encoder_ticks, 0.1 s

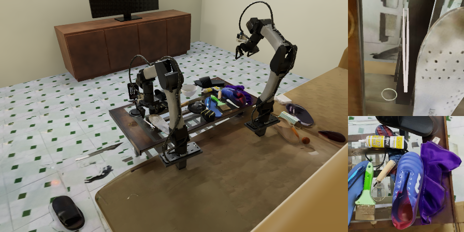R joints -12 78 99 -82 -7 -11, 287 -321 318, 49 2 -87, 1 -100 -1, 93. L joints 4 102 74 -64 -1 -8, 311 308 80, -4 2 -100, 22 -98 -3, 93. Camera -754 717 826, 73 -39 -56, -47 -88 -1
1906,2937,3176,1113,1967,1922,93,2097,3214,2893,1321,2032,1954,93

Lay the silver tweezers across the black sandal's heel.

1906,2937,3176,1113,1967,1922,93,2108,3224,2903,1342,2045,1969,93
